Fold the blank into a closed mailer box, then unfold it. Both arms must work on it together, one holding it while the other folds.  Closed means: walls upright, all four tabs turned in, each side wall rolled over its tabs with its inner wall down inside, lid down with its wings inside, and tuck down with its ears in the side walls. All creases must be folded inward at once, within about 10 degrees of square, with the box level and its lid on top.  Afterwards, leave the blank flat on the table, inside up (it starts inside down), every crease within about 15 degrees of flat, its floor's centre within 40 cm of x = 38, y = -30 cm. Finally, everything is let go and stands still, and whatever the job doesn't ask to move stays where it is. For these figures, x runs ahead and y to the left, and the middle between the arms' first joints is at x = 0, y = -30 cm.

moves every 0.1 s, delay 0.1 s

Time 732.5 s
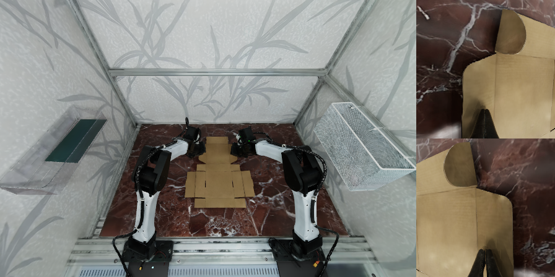C550 R536696384461584539590543497000 L491696386538583540590457504000

R510506495501497501500 L491505494501503499500
R506508493500497501500 L496507490500504500500
R505511490498498499500 L499509487498504500500
R506514487496498498500 L500510486497504500500
R508518485495499496500 L499514484495503501500
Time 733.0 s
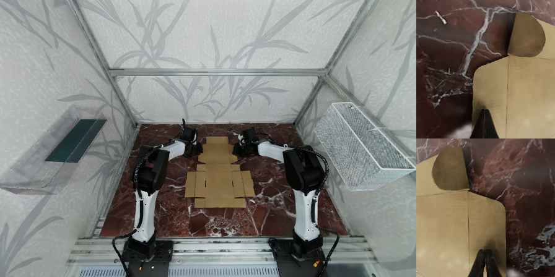C550 R538697385459582540589545499000 L488697386539583541590457502000

R508518485494499496500 L498514484495503501500
R508518485494499496500 L498514484495503501500
R504504487495499497500 L502500486496503501500
R500490489496499498500 L505487488497503500500
R496477491497498499500 L509473490498503500500
R493464494499499499500 L511460492500502500500
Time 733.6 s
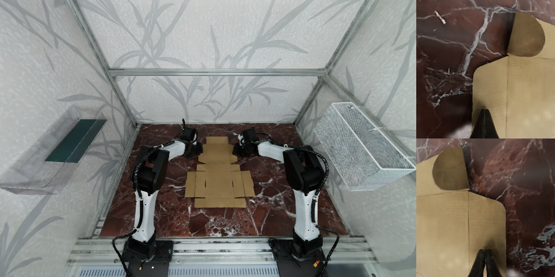C550 R538697385459582540589545498000 L488697386539583540590457502000

R484450496 L519447495
R475441497 L526439494
R475452510504500501500 L525451508504500499500
R482471521505502500500 L519469520505498500500
R491489529505504499500 L511486527505496501500
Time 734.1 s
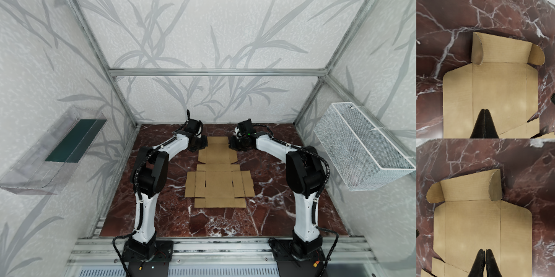C550 R531681388458580543589546501000 L497681390541580543589455498000

R496506522501504497500 L506504521502496502500
R498516518499504497500 L504514515499497503500
R498513516500503497500 L504511514500497503500
R496506517502502498500 L505503516502498502500
R496502515502502498500 L505499513502498501500
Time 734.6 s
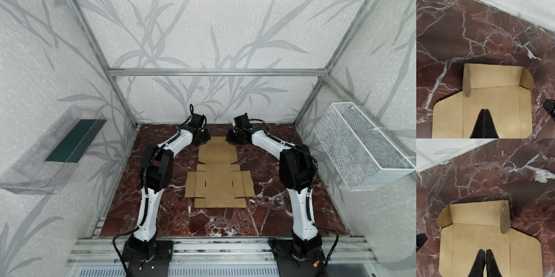C550 R528680399461578550590545500000 L499680401538578550590456500000

R496503512 L505500510502499501500
R496504509501501499500 L505502507
R496507506 L505504505500499502500
R496508504499501498500 L505504504
R496506506 L505504503500500502500
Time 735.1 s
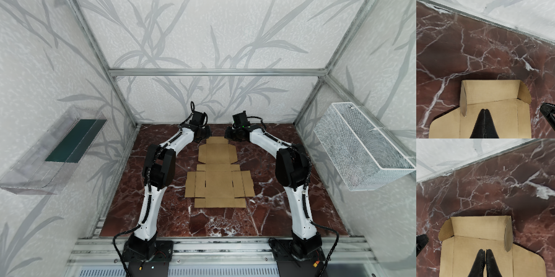C550 R527679405463576554590544500000 L500679407536575555590456500000

R496505506500501499500 L506504502
R496506502 L505505500
R497507499 L505505497
R497507498 L504505495
R496506498 L504504494
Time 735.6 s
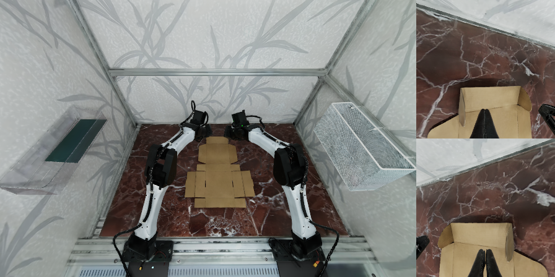C550 R527679407464575555590544499000 L500679409536575556590457500000

R497505498 L504504494
R497503498 L505504494
R497503498 L504504494
R497503498 L504504494
R498502498 L504504495
R498503498 L505504494
R497503498 L505504494
R498503498 L504504494
R498503498 L504504494
R498503498 L504504495
R497503498 L504504494
R498503498 L504504494
R498502498 L504504494
R498502498 L504504494
R498503499 L504504495
R498503499 L504504495
R498502499 L503503496
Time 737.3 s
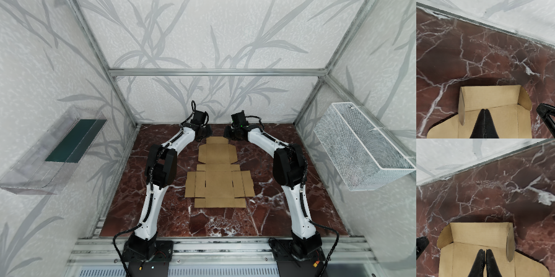C550 R527680407464575555590544499000 L501679409536575556590457500000

R499502498 L503503496
R498502498 L503503496
R499503498 L503503496
R499503498 L503503496
R499502498 L503503497
R498512498 L503513496
R498522498 L504522496
R498532498 L504532496
R498540496 L504540495
R505534496 L497534495
R512522497 L490523497
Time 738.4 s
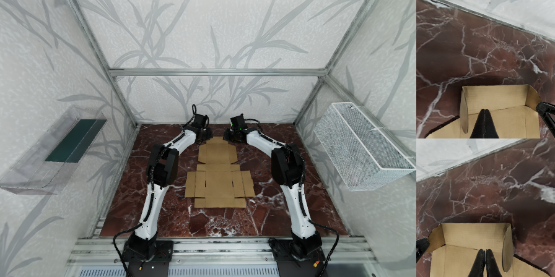C550 R527687407464576554590543499000 L501687408535576554591458501000

R517511500 L484512499
R520506501 L482506500
R526507502 L475509500
R529509501 L473509500
R522506501502498501500 L481507499503502499500
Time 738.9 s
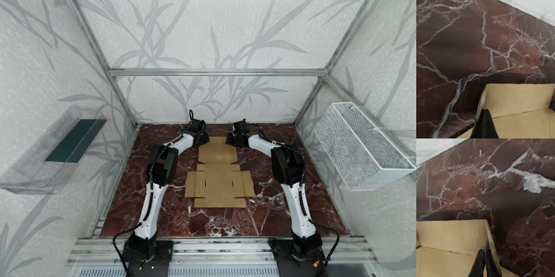C550 R532696406465577553590543497000 L495695407533578553591459503000

R515504500502498500500 L488503499503502499500
R513509495500499498500 L494505496501502500500
R513515491497499497500 L494510491498502501500
R512515490496499497500 L494510490497502501500
R512514490496500497500 L494510490497502502500
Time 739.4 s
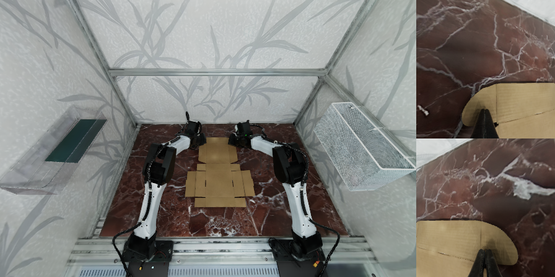C550 R535697408463575555590545500000 L492697408536575555590456501000

R506500494497500498500 L500495493498501502500
R499485498498500498500 L506481497499501501500
R492487500 L513483500
R486489504 L518485504
R480497505 L523493505
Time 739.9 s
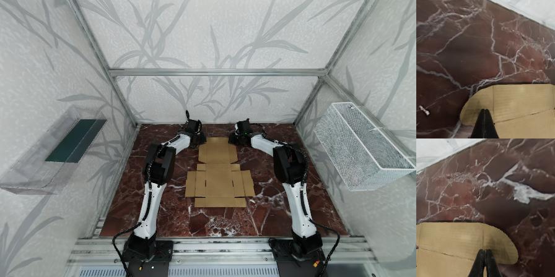C550 R534693409464575556590544500000 L493694410536575556590457501000

R477509502497499499500 L525506502
R485523497495500499500 L516521498496500502500
R493528495495500498500 L508528495495500502500
R502525495495501498500 L501528492494500502500
R504519495496501498500 L499526491494500502500
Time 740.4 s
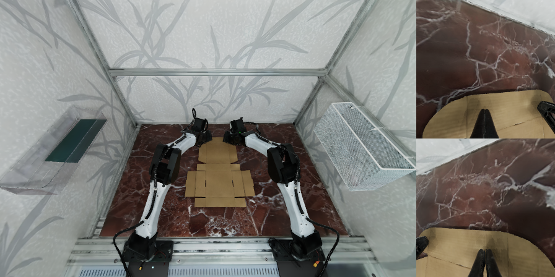C550 R527696411463575555590544501000 L500695412536575555590457499000

R504516494496501498500 L499517492496500501500
R505520493495501498500 L499514493496500501500
R505520493495501498500 L497500493497500501500
R505519493495501498500 L495486492498500501500
R506505492496500498500 L494472491499500501500
R507490492497500498500 L494458490500500500500
R508476491498500499500 L490448484
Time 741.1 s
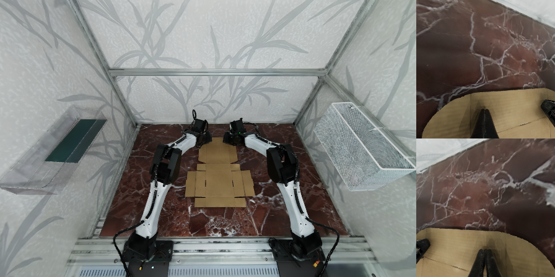C550 R527696411464575555590544500000 L500696411535577553591458501000

R509463491 L485442481
R513453485 L481443476
R516443482 L478448475
R516445483503500501500 L484465481
R515457486 L490480486
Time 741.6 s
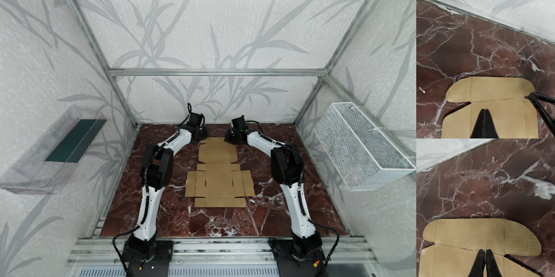C550 R529688407465577553590543498000 L495679405535575556590457502000

R513473489 L496491490
R510485489 L497496490498502501500
R509488488 L498494491
R509482489 L498493492
R509476491 L499492493
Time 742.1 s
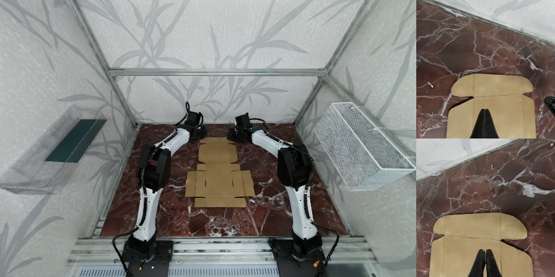C550 R532682404465577554590543498000 L494677404534576555590457502000

R509473492 L499492494
R507476493 L499492494
R506482493 L499491494
R505486494 L499491494
R505488494 L499491494
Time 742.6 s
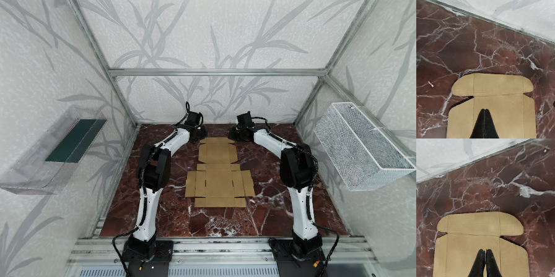C550 R533679403465576554590543498000 L494677404534576555591458502000

R505487494 L499491494
R505487495 L499491494
R505487495 L499491494
R505486495 L499491494
R505487495 L499491494
R505486495 L499491494
R505487495 L499491496
R505487495 L500492498
R505487495 L500495499
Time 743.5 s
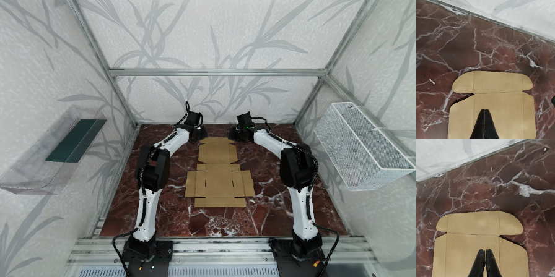C550 R533679403465577554590543498000 L493677403534577554591458502000

R505486495 L500496499
R505486495 L500496499
R504487496 L500496499
R502488497 L500496499
R502490496 L500496499
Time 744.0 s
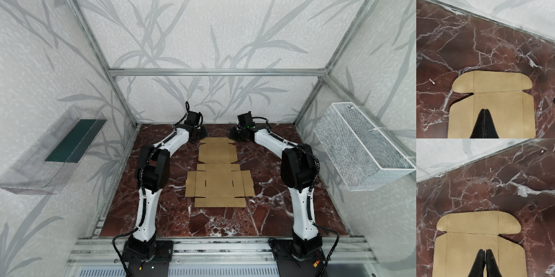C550 R534678403466577554591542498000 L493676402535577554591458501000

R502490496 L500496499
R502490496 L500497499
R502490497 L499497500
R501490497
R501490498
R501492498
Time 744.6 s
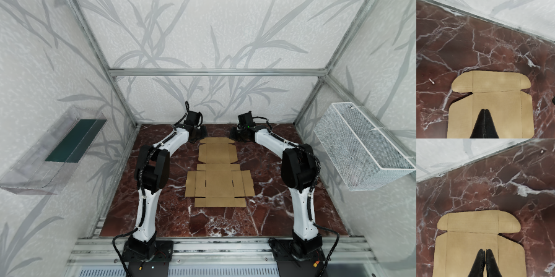C550 R534678402465577554591542498000 L493675402535576554591458501000

R501493498
R501493498
R501493498
R501493498
R501493498
R501496499
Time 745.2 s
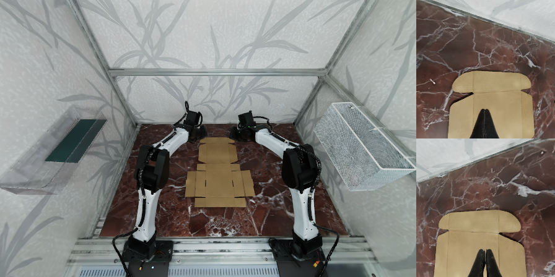C550 R534676402465576554590543499000 L493675402535576554591458501000

hold
R500502499
R500503499
R500502499
R508500487501494497514 L493498487502506502514
R516497475502489495511 L485495475503511505511
R519493474503487495508 L482492473504512505508
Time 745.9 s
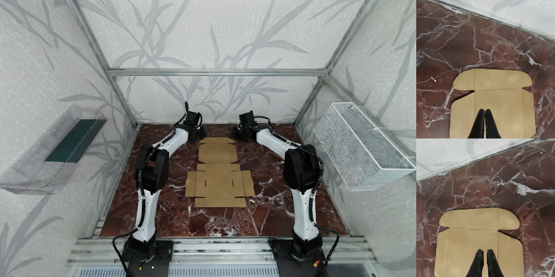C550 R536677399464577552591541501007 L492676399535577553591459499007

R519485476507485495511 L482485476507514505511
R517485475508482495511 L483486475508517506511
R514491475506483495506 L486492475507516506506
R514492475506482494512 L485494473506517506512
R516493473506481494512 L484494472506518506512
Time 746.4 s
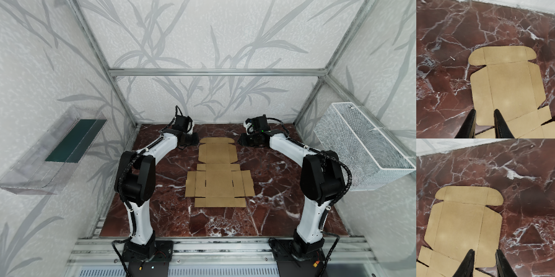C550 R546672387461578550592534518024 L483672387538578550592466482024

R515496473505483494507 L485495474506517506507
R516494471505482494512 L484494472506518506512
R516495468504481493512 L484495468505519507512
R515498469503482494506 L485498469503517506506
R516498468502482494512 L484498467503518507512
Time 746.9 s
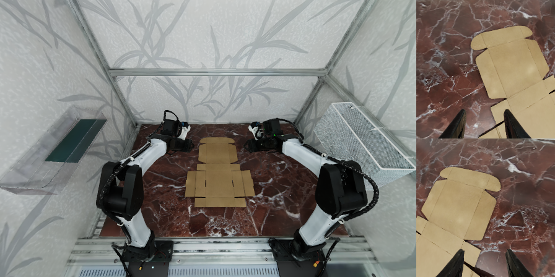C550 R553668377458577548589526537044 L475668376541577548590474464044

R517498466502481493512 L483499465503519507512
R515500467501482494506 L485501466501517506507
R516499465502481494512 L484501465501518506512
R516500463502480494512 L484500463502519507512
R515502465500482494507 L485502464501518506506
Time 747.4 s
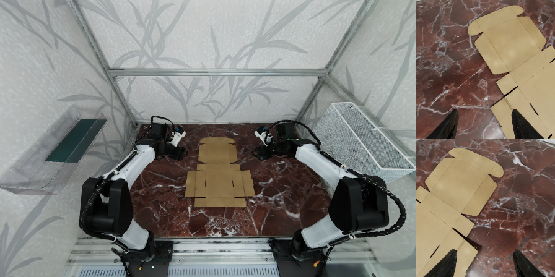C550 R563664364456578544582515556064 L466664363543578544582485445064

R515500464500481494512 L485501463501518506512
R514500465500481494512 L486501464501518506512
R514502464499482495506 L486503465500518506507
R507504473498486497500 L493505474498514504500
R504505476498488498512 L496505478498512502512
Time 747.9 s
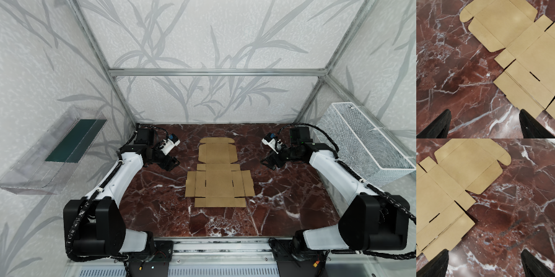C550 R571661353456581540571504571078 L457661351544580541572496430079

R503506478497489499512 L497506479497511502512
R504505479497490499506 L495505479497509501506
R504503482497491499500 L496503481498508501500
R501504484497492500500 L498505483498508500500
R501505485497493500500 L499506485497507500500
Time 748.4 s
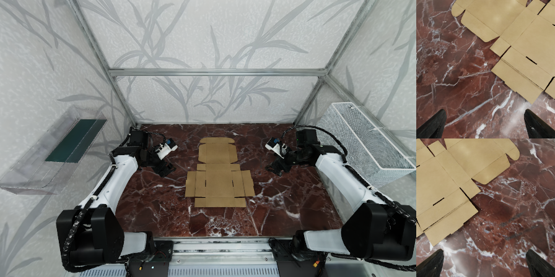C550 R574660347456582536563499578090 L454660345544582538564501423090

R501505486497494501500 L500505487497506499500
R500504486497494501500 L500505487497506499500
R500504487496495501500 L500504487497505499500
R498504489496496502500 L501505489496504499500
R497505491496497502500 L503505492496503498500
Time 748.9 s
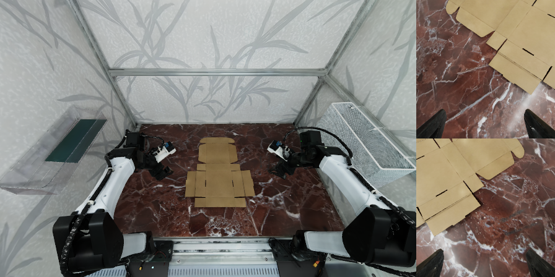C550 R576660344456583535558496581090 L452660342544582536560503420090

R496505493496498503500 L504506494496502497500
R496505494496498503500 L504506496496501497500
R496506495495499503500 L504505496496501497500
R496506495495499503500 L504505496496501497500
R496506495495499503500 L504505496496501497500
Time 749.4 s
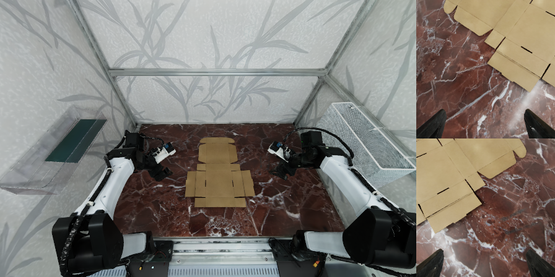C550 R577660343456583534557496582090 L452660341544583535558503419090

R496505496495499503500 L504505497496501497500
R496505496496499503500 L504505497496501497500
R496505496496500503500 L504505497497501497500
R496505497496500503500 L504505497497500497500
R496505497496500503500 L504505497496500497500
R496505497496500503500 L503505498497500497500
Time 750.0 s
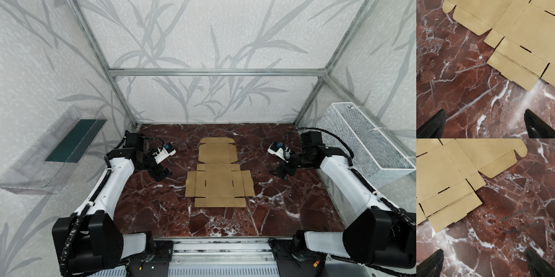C550 R577660342456583534556496583090 L452660341544583535558503419090

R496505497496500503500 L503505498497500497500
R496505497496500503500 L504505498497500497500
R496505497496500503500 L504505498497500497500
R497505497496500502500 L504504498497500497500
R498505498496500502500 L504504499497500497500
R498505498497500501500 L504504499497500497500
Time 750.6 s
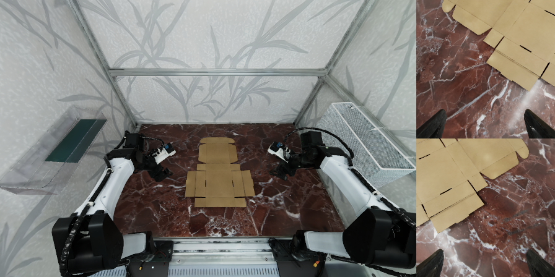C550 R576660342454582533556498583090 L452660340544583535558503419090

R499505499497500501500 L504504499497500497500
R499505499497500501500 L504504499497500497500
R499505499497500501500 L504504499497500497500
R499505500 L503504499497500497500
R499505500 L503504499497500498500
R499505500 L502505499497500499500
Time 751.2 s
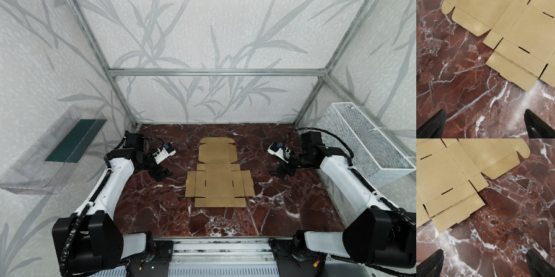C550 R576660342454582533556498583090 L452660340545582534558502418090

R499505500 L501505499497500499500
R499504500 L501505499497500499500
R499504500 L501505499497500499500
R500503500 L501505499
R499502500 L501505499
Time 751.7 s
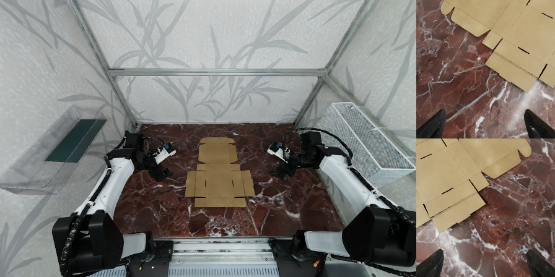C550 R576660342454583532556499583090 L453660340546582534558502418090

R499502500 L500504499
R500502500
R500502500
R500502500
R500502500
R489510494498501500478 L511505509500498500485
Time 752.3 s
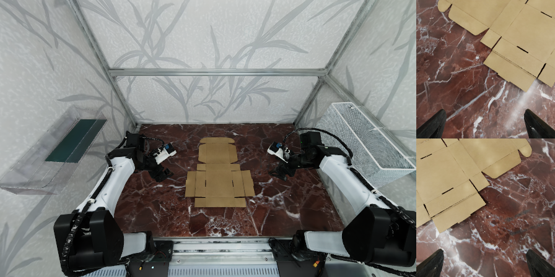C550 R576661341453583531556500583090 L453661340546583532557500418090

R479518489498501499478 L522509519500497500485
R471524485499502499488 L530514527500496500492
R480513492502502498500 L521511524501495502500
R483509498505505497477 L518509528503493502485
R481511500506505497477 L520508532505492503485
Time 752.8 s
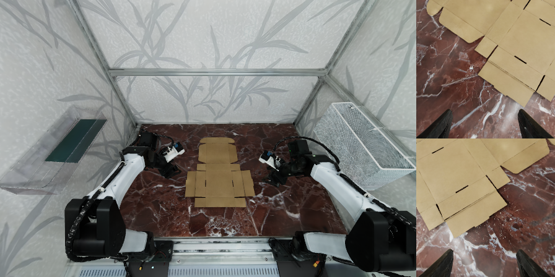C550 R567669334452584524554507584068 L461665344548583529557495418076

R475518493505505496488 L526511537504492503492
R482512498505505497500 L520507531505493502500
R483510501506506497476 L519503535506492502484
R481511502506506497477 L521499539508492502484
R474516497505505497488 L528503543507492502491
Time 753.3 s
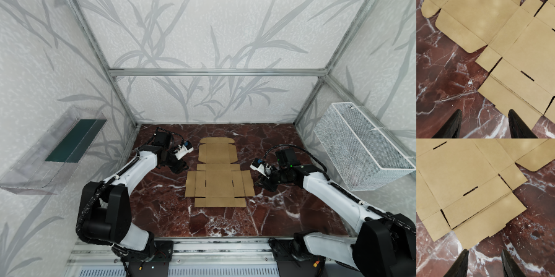C550 R558677329454585525556506583029 L471672351545584530562494422050

R482510500505505498500 L522501535507494502500
R482510503506507498476 L521501535507493502484
R479511503507507498477 L523500538507492501485
R472517497506506498493 L529502544507492501492
R480512501506506499500 L524500535507493501500
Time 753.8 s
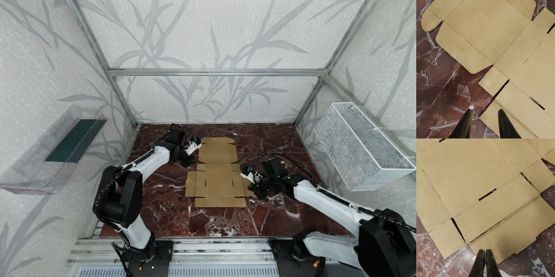C550 R549683324456587524556505582000 L480677360543585532566495425031

R491504510506507499500 L523501534507493501484
R498497515507507500500 L524500536507492501484
R500495514506505500500 L531503542507492501492
R500496512506504499500 L524501534507494501500
R501497510505503499500 L523502532506493501484
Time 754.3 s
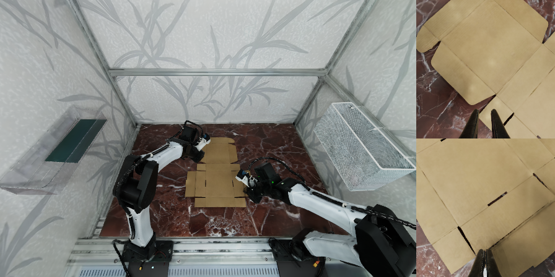C550 R544687321458587526559504581000 L492682370541585534569496428015

R500497510505502499500 L524502534506493501484
R500497509505502499500 L531504541507492501500
R500497509505502499500 L525503531506494501500
R500497509505502499500 L514514520505495501500
R500497509505502499500 L504523514505496501500
